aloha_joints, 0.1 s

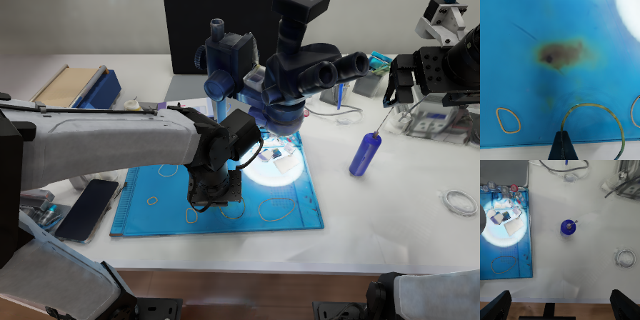R joints -12 76 97 -85 -6 -12, 269 -271 299, 45 1 -89, 2 -100 0, 95. L joints -41 87 54 -49 -7 -42, 225 64 60, 19 0 -98, 2 -100 0, 2. Camera -83 5 552, 66 2 -75, 2 -100 -1
[-0.713, 1.514, 0.936, -0.849, -0.126, -0.728, 0.02, -0.209, 1.327, 1.686, -1.476, -0.097, -0.209, 1.00]

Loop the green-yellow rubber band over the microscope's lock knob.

[-0.704, 1.510, 0.935, -0.852, -0.122, -0.717, 0.00, -0.209, 1.327, 1.686, -1.476, -0.097, -0.209, 1.00]
